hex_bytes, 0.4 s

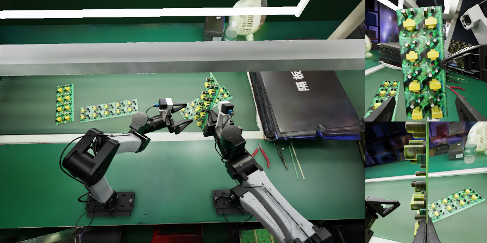R 107 630 311, -27 26 93, 95 25 21, 3. L 17 660 322, 95 -11 29, 27 -19 -94, 81. Camera 859, 0 92 40, 100 0 0

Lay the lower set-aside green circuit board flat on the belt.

7F87FE7FD7FB7F6806FFF8067FA7FF80180C80521B
